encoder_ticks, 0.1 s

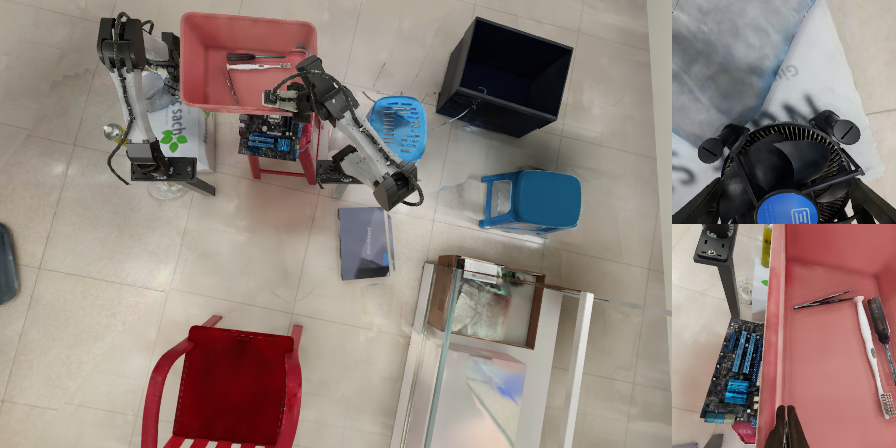R joints 37 50 47 -48 -28 -48, 142 -104 207, 16 71 -68, 97 0 23, 3. L joints 1 152 80 -13 -13 -66, 404 353 -197, 8 23 -97, 93 -38 -1, 87. Camera -250 -202 1093, 6 -7 -100, 0 -100 7
2470,2612,2581,1502,1732,1500,3,2056,3777,2954,1900,1898,1292,87

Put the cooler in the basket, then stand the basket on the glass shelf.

2470,2612,2581,1502,1732,1500,0,2056,3612,2916,1779,1896,1308,47
